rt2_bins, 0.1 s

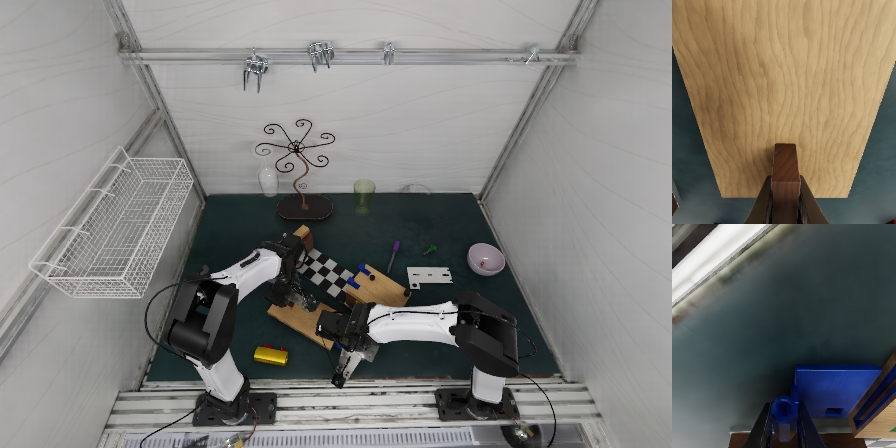R 149 -13 25, 24 -9 -97, 51 86 4, 17. L 278 202 48, 3 5 -100, -87 50 0, 14. Camera -135 66 887, 64 -2 -76, -2 -100 1

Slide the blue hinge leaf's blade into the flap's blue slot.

0 129 129 128 128 128 128 255 128 128 128 128 128 128 255
